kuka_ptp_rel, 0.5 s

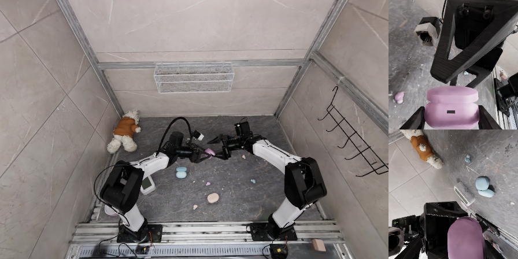R joints 19 99 68 -19 -57 75, 346 -43 179, 6 91 -41, -54 -31 -78, 70. L joints -26 100 57 9 52 -7, 328 -10 164, 9 -94 -33, -80 -27 54, 58. Camera -92 46 875, 63 0 -77, -1 -100 -1

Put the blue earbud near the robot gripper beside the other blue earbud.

R: PTP_REL {A1 -5.07, A2 -4.54, A3 -3.04, A4 -10.51, A5 5.72, A6 -24.58}
R: GRIP(69.3)
L: PTP_REL {A1 -2.62, A2 -0.24, A3 2.83, A4 -9.33, A5 -6.36, A6 -4.60}
L: GRIP(44.8)
